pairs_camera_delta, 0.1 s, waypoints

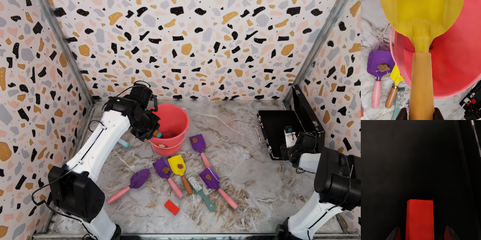R 529 135 983, 31 -8 95, 92 -21 -32, 43. L -102 47 796, 27 34 90, 58 -80 13, 21. Camera 876, 0 -65 -76

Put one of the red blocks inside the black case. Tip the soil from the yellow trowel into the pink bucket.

R: position x=-4 y=+21 z=+6 rotation rx=-3.5 ry=-0.8 rz=+0.4 grip=+1 | L: position x=-27 y=+0 z=+1 rotation rx=+4.9 ry=-2.0 rz=+1.5 grip=-21
